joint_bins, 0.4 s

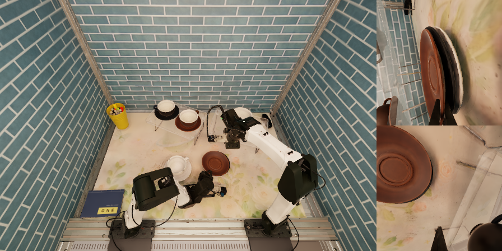R joints 26 99 88 -60 8 -65, 362 -154 170, 35 2 -94, 94 -1 35, 0. L joints -68 114 40 46 -35 74, 254 -65 44, 80 -45 -39, -33 21 -92, 4. Camera -132 57 892, 65 -1 -76, -1 -100 0

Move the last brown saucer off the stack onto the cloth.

128 128 127 129 127 128 0 124 124 140 114 143 136 0
